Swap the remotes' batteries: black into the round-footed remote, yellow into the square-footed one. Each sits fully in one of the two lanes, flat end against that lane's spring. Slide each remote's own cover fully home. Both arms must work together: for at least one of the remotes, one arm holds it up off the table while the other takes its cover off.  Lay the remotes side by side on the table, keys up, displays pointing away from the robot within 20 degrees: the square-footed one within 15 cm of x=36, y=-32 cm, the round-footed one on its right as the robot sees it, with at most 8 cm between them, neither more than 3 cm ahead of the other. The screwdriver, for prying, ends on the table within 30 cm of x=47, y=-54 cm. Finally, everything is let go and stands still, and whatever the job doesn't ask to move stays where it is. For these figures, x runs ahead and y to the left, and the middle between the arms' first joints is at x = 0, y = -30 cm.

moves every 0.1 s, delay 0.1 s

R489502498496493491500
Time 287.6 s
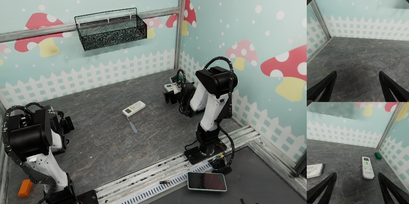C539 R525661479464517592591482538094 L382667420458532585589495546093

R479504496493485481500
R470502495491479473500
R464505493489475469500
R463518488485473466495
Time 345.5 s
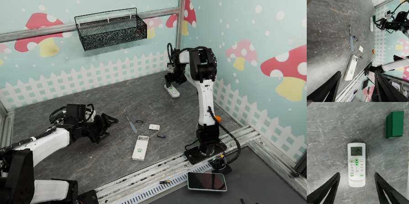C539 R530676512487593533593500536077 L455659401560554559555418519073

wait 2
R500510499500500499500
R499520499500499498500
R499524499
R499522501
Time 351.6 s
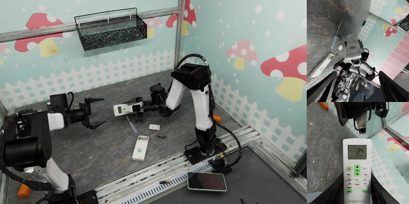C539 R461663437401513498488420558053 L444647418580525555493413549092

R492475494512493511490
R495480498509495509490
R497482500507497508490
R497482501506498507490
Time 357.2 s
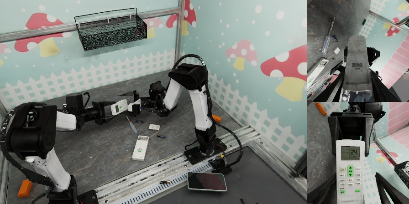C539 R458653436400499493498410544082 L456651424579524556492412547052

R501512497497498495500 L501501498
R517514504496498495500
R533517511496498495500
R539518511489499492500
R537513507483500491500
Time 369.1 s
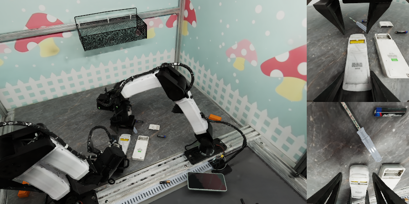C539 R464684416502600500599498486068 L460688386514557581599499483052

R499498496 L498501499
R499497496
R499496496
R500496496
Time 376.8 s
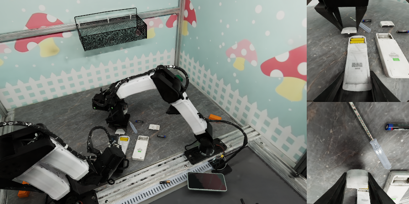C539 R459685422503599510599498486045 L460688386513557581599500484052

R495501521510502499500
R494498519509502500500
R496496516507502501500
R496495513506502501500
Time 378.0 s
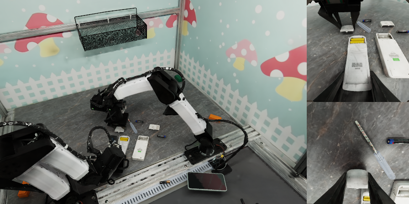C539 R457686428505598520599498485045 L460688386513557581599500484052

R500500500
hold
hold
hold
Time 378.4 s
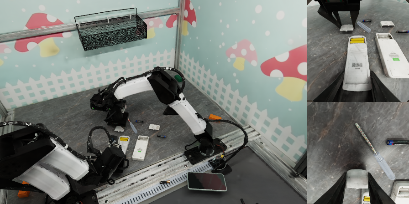C539 R457686428505598520599498484045 L460688386513557581599500484052

R501503499
R501506499
R501508499
R501511499
R501512499
R501513499
R501511499
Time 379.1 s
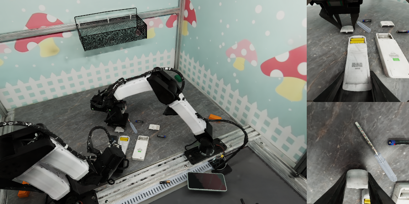C539 R457687428505598520599498484045 L460688386513557581599500484052

R501508499
R501506499500499500515
R501505499500499500515
R501505499500499500511
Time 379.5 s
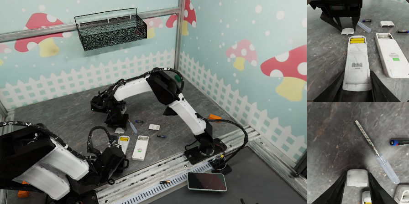C539 R457689428505598520599498484054 L460688386513557581599500484052

R502505499
R501504499
R501503499
R500493499
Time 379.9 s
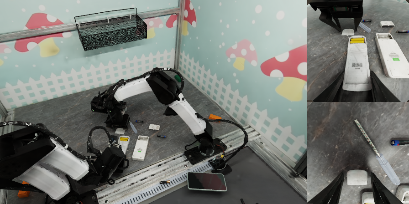C539 R457689428505598520599498484060 L460688386513557581599500484052

R499483500
R498473500
R496464500
R496461501
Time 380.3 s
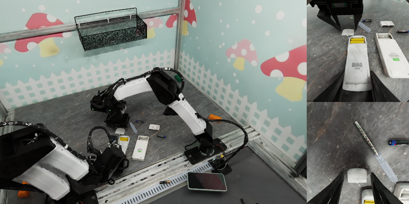C539 R456686428505598520599498484060 L460688386513557581599500484052

R499462500
R503474499
R505482499
R515488501510489499495
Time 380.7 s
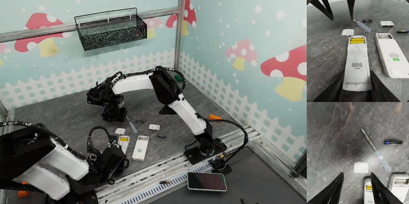C539 R454678429504598521599499484060 L460688386513557581599500484052

R524488504521479502495
R529483507531469505490
R517469510537462513490
R502464515539460518490
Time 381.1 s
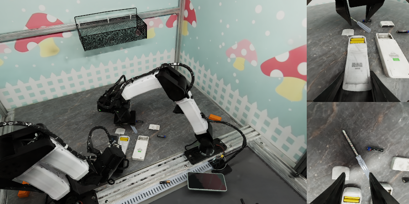C539 R469682428507593535600492502050 L460688386513557581599500484052

R498467517540461518490
R490476517533469516490
R483482514527476514493
R474484510518485513500
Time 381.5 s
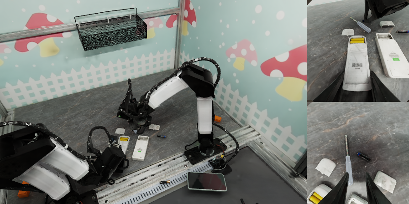C539 R479681430485580558594493534037 L460688386513557581599500484052

R473487506512491512500
R475486503508495511500
R480489502505497509500
R486492501504498506500
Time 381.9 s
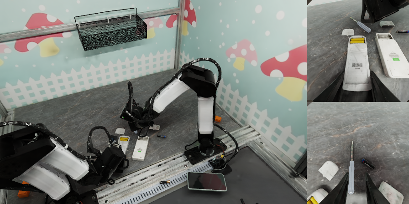C539 R475681432473571565590495544035 L460688386513557581599500484052

R488492500503498505500
R490491500503498504500
R490491499502498504500
R491492499502499504500
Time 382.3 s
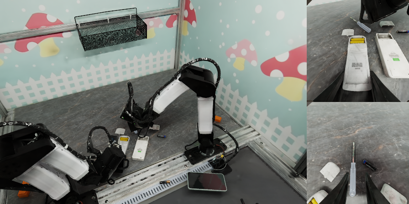C539 R474681432471570565590496544035 L460688386513557581599500484052

R492492499502499504500
R493493500501499503500
R496495500
R497496501
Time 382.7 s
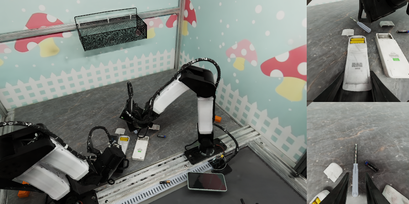C539 R473680432469568566589497545035 L460688386513557581599500484052

R498496501
R498497500
R498497500
R498497500
R498497500
R498497500
R499497500
R499498500
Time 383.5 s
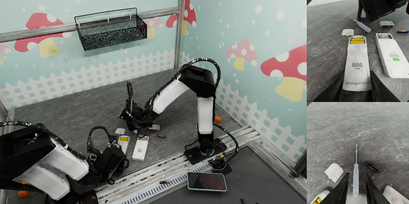C539 R472680432468568566589497546035 L460688386513557581599500484052

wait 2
R498505501
R497511501
R497516501
R498521500
R501526500
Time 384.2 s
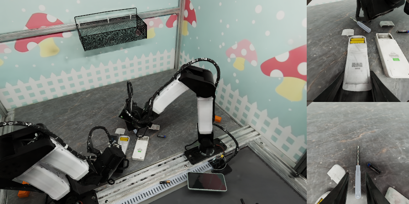C539 R471679432467567566589499546035 L460688386513557581599500484052

R503527500
R505527500500500497500
R506526499499500497500
R506523499499500497500
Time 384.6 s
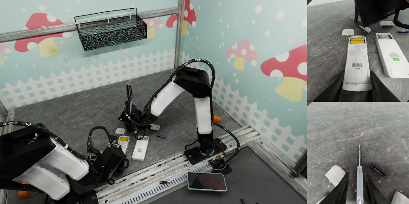C539 R469683433466567566589500546035 L460688386513557581599500484052

R507520499499500497500
R507518499499500496500
R508517498499500496500
R508517498499500496500
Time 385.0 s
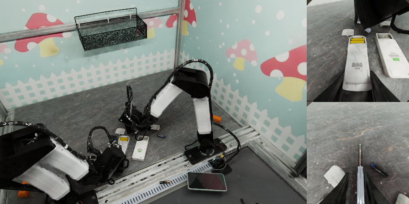C539 R469685433465566566589501546035 L460688386513557581599500484052

R508517499499500496500
R508517499499500495500
R508515499499500496500
R504508499
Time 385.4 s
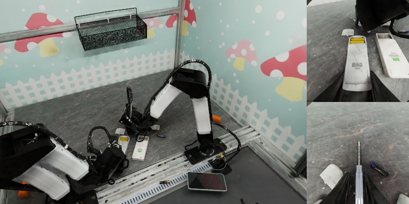C539 R470687433467567566589499546035 L460688386513557581599500484052

R502503499
R502503499
R502503499
R502503499
R502503499
R502503499
R502503499
R502503499
R502503499
R502503499
R502503499500500499466
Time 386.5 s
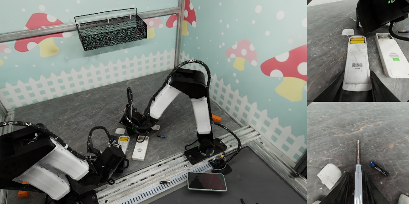C539 R470688433467567566589499546035 L460688386513557581599500484052

R502503499500500499466
R503503500500500498486
R503503500500500498487
R503503500500500498487
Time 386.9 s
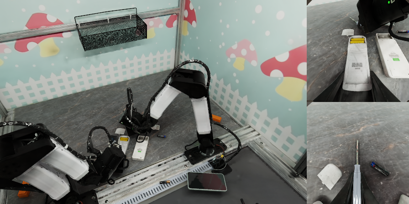C539 R470688433467567566589499546014 L460688386513557581599500484052

R503503500500500498487
R503503500
R503503500
R503503500
R503502500
R501495500
R500487500
R498479501
R497471501
R495460497494500501490
R491450494488500503490
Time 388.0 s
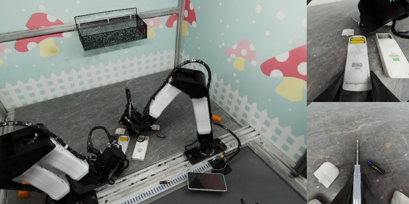C539 R473688432472570566589492546014 L460688386513557581599500484052

R486434487476502505490
R486424482467504505490
R491425476460506503490
R500433469455506501490
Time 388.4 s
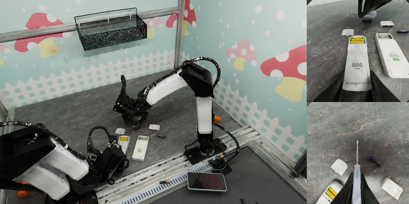C539 R470674429476584548589500545014 L460688386513557581599500484052

R507446464453507499490
R509456462452508498490
R507469461451509498490
R504474461451511499490
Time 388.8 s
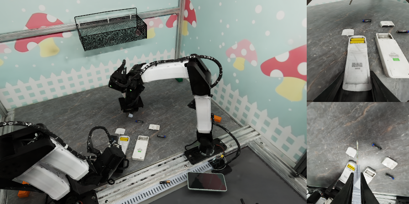C539 R470660423482598510593514533014 L460688386513557581599500484052

R501476463452513501490
R496473465454515503490
R493473466455515504490
R490472468456516505490
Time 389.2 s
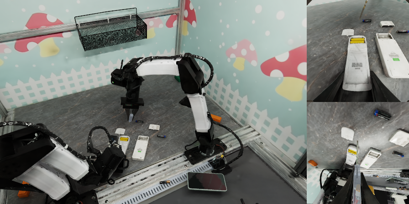C539 R473660415487594468598517511014 L460688386513557581599500484052

R489475473463514506490
R488477477469512507490
R490484483478508508490
R491490488485506507490
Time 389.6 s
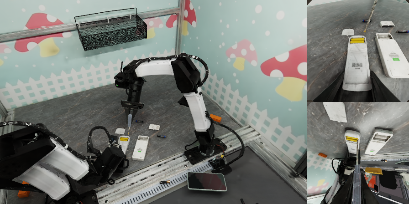C539 R472659408483578440598515491014 L460688386513557581599500484052

R491494495491504508490
R489496499496503509490
R488495502498502510490
R487493503499502509490
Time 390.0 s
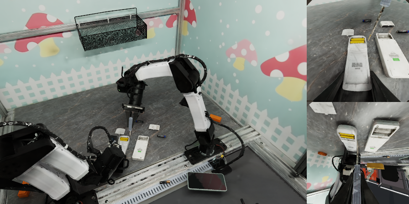C539 R473662405482572433598512487014 L460688386513557581599500484052

R487491503499502509490
R488490503500502509490
R489489503500502509490
R489488503500502509490
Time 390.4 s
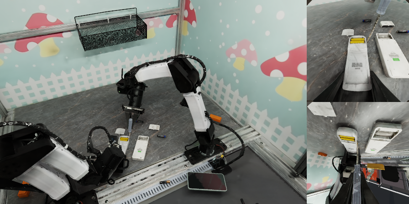C539 R473664405482572433598512486014 L460688386513557581599500484052

R489486503500501509490
R490486502499501509490
R490485502499501509490
R490485502499501509490
R490486502500501508490
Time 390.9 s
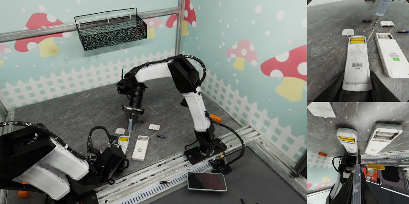C539 R473664405481572433598513486014 L459688386513557581599500484052

R490487502500501508490
R491488502501500507490
R491488502501500507490
R492489502502500507490 L502500500
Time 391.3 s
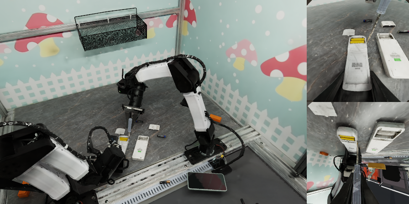C539 R472664405479570432598514484014 L459688386512556582599501485052

R494491501502500506490 L502500500
R495493501502500505490 L503499500
L503499500
R506506499500499495490 L502499500
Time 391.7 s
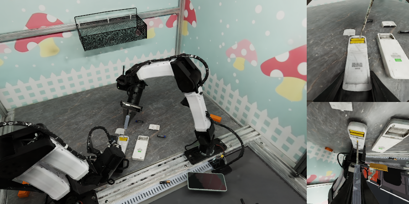C539 R468659406472569433596524484014 L459688386512556582599501485052

R508508499499499494490
R508508499500499494490
R507508499500500494490
R506508500500500495490
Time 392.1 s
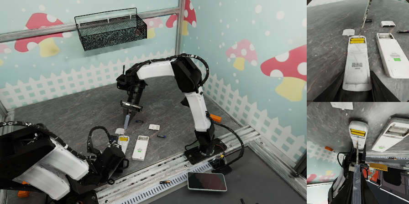C539 R469659406472569433596524484014 L459688386513557581599501484052

R505508500500500496490
R504507500500500496490
R503507500
R502506500
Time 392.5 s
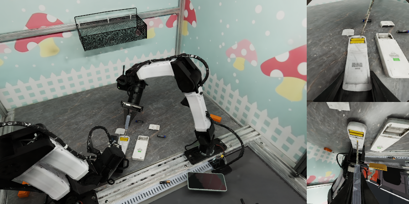C539 R470659406474569433596522485014 L459688386513557581599500484052

R501503500
hold
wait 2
R501503500
R502504502
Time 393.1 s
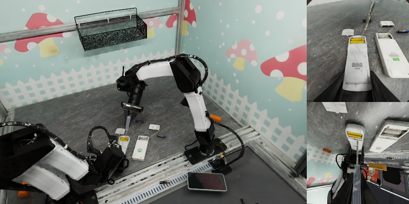C539 R470661406475570433597520485014 L459688386514557581599500484052

R502506502
R501506504500501501490
R500506504
R498506504501501503490
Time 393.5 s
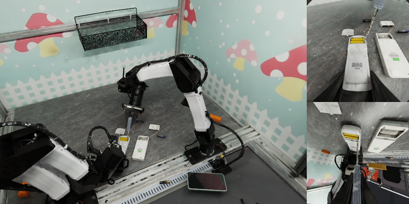C539 R472663405477570432597517484014 L459688386514557581599500483052

R497504504502500503490
R497505504502500503490
R497504504502500503490
R497504504502500503490
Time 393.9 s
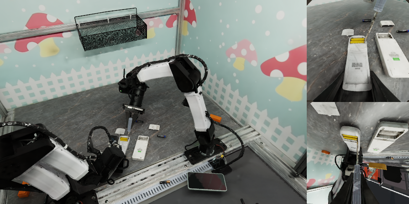C539 R472663405476569432597517483014 L459688386513557581599501483052

R498506503503500503490
R498509502503499503490
R499511501503499503490
R499514501504499502490
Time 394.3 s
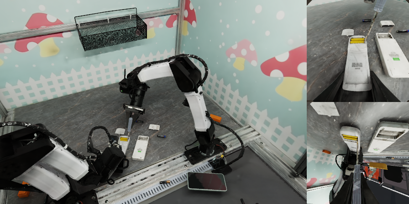C539 R472663406475568431597517481014 L459688386513557581599501483052

R500516501505499502490
R500519500505499501490
R499519501504499500490
R499519501504499499490
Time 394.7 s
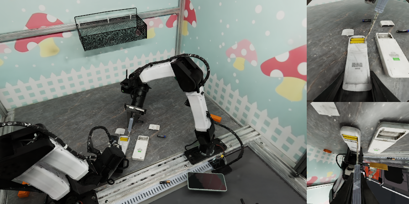C539 R473664406472567431596520481014 L459688386513557581599501483052

R498519501504495499490
R498519501505493499490
R498519501507483499490
R498519501509475499490
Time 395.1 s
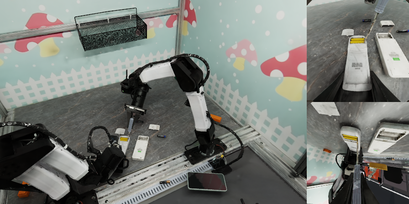C539 R473664406473567431596521483014 L459688386513557581599501483052

R498519500511467500490
R500519499512464502490
R501519499511468503490
R501520500510474503490
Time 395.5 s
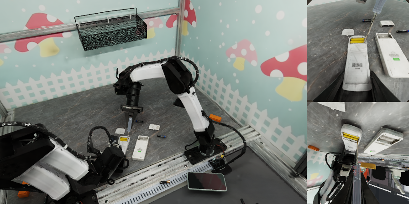C539 R472664406492571430598519508014 L459688386513557581599501483052

R500520501507484503490
R499519501505491501490
R498519501502504500490
R497518501500515499490
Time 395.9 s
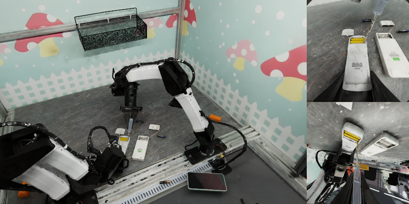C539 R472664406498573432595522520014 L459688386513557581599501483052

R497518501498524499490
R495517501497529497490
R494516502497526496490
R494515502497522495490
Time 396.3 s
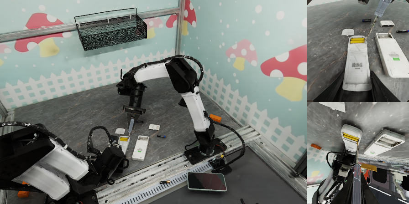C539 R473665405481569431597525499014 L459688386513557581599501483052

R494515502499515495490
R495515502501509495490
R496515502502504496490
R497515502503502497490
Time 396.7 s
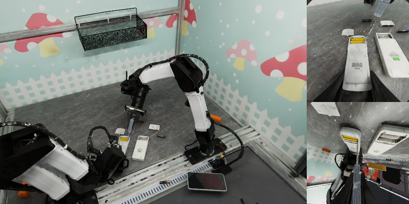C539 R473665405473567431596522483014 L459688386513557581599501483052

R497516502504500498490
R497515502504500498490
R498516502504500498490
R498516502504500498490
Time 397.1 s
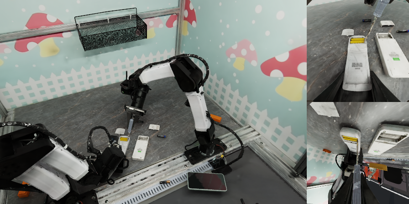C539 R473665405472567431596521482014 L459688386513557581599501483052

R498516502504499498490
R498515502504499498490
R498516502504499498490
R498515502504499498490
R498515502504499498490
R498515502504499498490
R498515502504499498490
R496516502502509498490
R495516502500519498490
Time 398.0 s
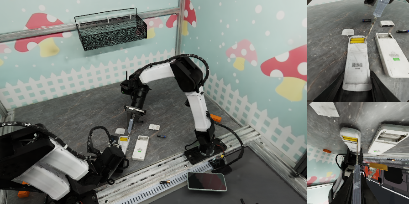C539 R472665405472567431596521481014 L459688386513557581599501483052

R493516502498527498490
R491515503496532496490
R489515504496526495490
R489514505497519495490
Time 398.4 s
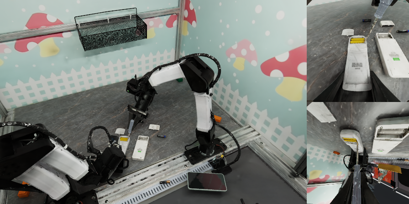C539 R473665405456564438589522459014 L459688386513557581599501483052

R490514505500503495490
R493515503504490496490
R495514502507479497490 L502500500
R499515500510471499490 L503500500
